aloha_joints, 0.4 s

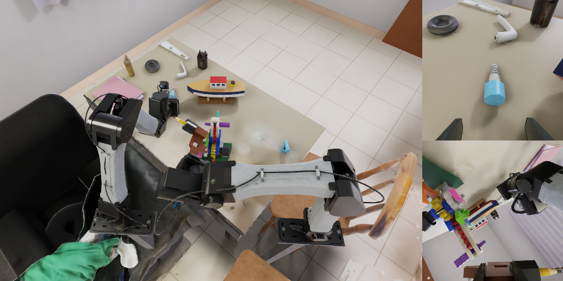R joints 90 98 86 -52 53 -78, 137 75 230, 80 25 -54, 12 82 56, 23. L joints -13 121 53 43 -11 -6, 513 223 40, 91 -1 -42, -1 -100 0, 59. Camera -189 0 857, 53 3 -85, 5 -100 -1
[-0.230, 2.119, 0.924, 0.755, -0.197, -0.097, 0.64, 1.565, 1.718, 1.495, -0.908, 0.931, -1.369, 0.25]

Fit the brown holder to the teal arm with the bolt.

[-0.228, 2.146, 0.957, 0.746, -0.199, -0.091, 0.65, 1.565, 1.718, 1.495, -0.908, 0.931, -1.369, 0.00]
